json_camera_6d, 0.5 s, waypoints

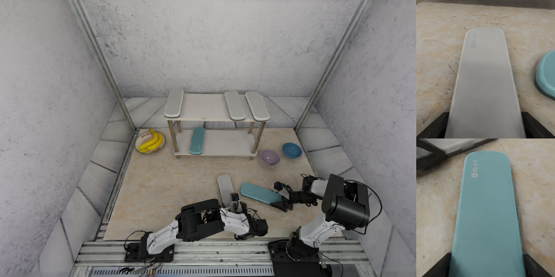R 338 308 902, -70 25 68, 36 -69 62, 75. L 115 332 884, -17 -30 94, 98 -13 14, 75. Camera 900, 1 -66 -75
{"right": {"position": [0.338, 0.308, 0.902], "rotation": [-0.620, -0.679, -0.392, 0.362, -0.692, 0.625], "gripper": 0.075}, "left": {"position": [0.115, 0.332, 0.884], "rotation": [-0.079, -0.944, -0.321, 0.982, -0.128, 0.136], "gripper": 0.075}}

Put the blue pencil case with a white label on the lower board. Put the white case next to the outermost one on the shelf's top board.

{"right": {"position": [0.338, 0.300, 0.894], "rotation": [-0.620, -0.679, -0.392, 0.364, -0.692, 0.624], "gripper": 0.033}, "left": {"position": [0.115, 0.325, 0.875], "rotation": [-0.081, -0.946, -0.314, 0.982, -0.129, 0.135], "gripper": 0.034}}
